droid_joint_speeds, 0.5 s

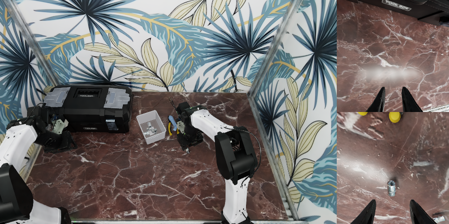R joints 22 114 86 -61 1 -2, 347 -169 52, -1 -1 -100, 41 -91 1, 51. L joints 16 86 67 -61 19 6, 297 333 129, 24 -27 -93, 11 -95 30, 27. Camera -108 -61 880, 62 -1 -78, 0 -100 1

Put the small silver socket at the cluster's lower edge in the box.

[0.01, 0.05, -0.08, 0.12, 0.01, 0.01, 0.43, 0.00, 0.00, 0.00, 0.00, 0.00, 0.00, 0.71]
